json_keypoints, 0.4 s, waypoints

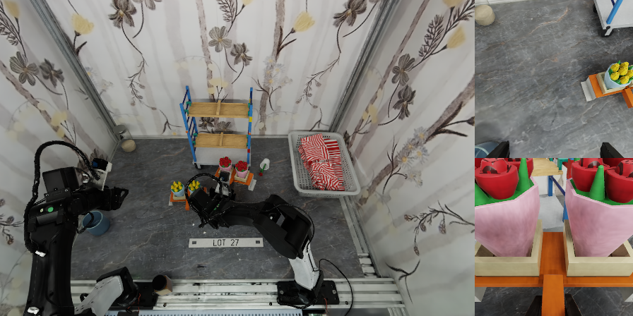R 369 -39 114, 89 -33 -32, -33 -94 3, 14. L 262 337 251, 69 -14 -71, -18 -98 1, 70. Camera -123 -67 891, 63 0 -77, -1 -100 0
{"right": {"points": [262.4, 0.5, 152.2, 374.8, -22.7, 113.5, 363.6, -54.3, 114.5]}, "left": {"points": [179.1, 353.5, 336.3, 254.0, 292.8, 251.8, 270.1, 381.6, 250.4]}}

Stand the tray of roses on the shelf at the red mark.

{"right": {"points": [279.7, 19.2, 242.2, 394.3, 25.1, 205.6, 393.5, 5.1, 205.5]}, "left": {"points": [179.2, 353.4, 336.3, 254.1, 292.5, 251.9, 270.4, 381.4, 250.5]}}
